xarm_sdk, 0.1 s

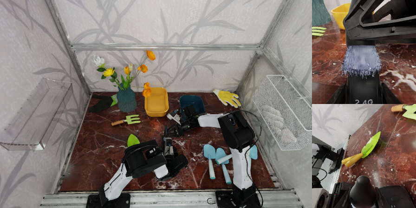R 327 13 88, -25 92 -29, 74 -1 -67, 35. L 287 14 22, 95 4 -31, 4 -100 0, 51. Camera -155 98 900, 66 -3 -75, -2 -100 1
right.set_servo_cartesian([326.6, 12.8, 88.0, -113.4, -43.0, 31.7])
right.set_gripper_position(326)
left.set_servo_cartesian([287.1, 14.3, 22.5, -179.4, -72.0, 1.6])
left.set_gripper_position(474)

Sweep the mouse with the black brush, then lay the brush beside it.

right.set_servo_cartesian([327.0, 10.9, 57.7, -124.7, -40.7, 36.3])
right.set_gripper_position(0)
left.set_servo_cartesian([286.1, 14.4, 19.4, -176.6, -71.3, -1.5])
left.set_gripper_position(95)
